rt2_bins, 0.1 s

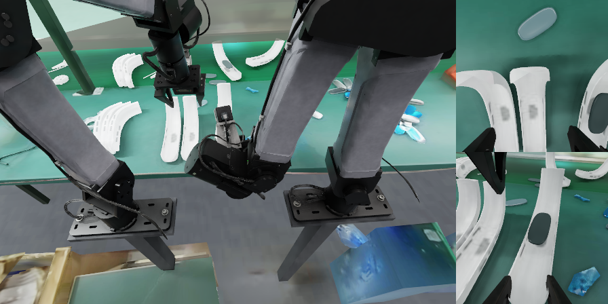R 178 7 47, 93 14 -35, 15 -99 2, 37. L 275 100 101, 19 -3 -98, -6 -100 2, 72. Camera -203 4 458, 64 -1 -77, -5 -100 -3

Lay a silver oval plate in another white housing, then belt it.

0 136 120 133 128 128 131 255 131 138 130 128 123 129 16
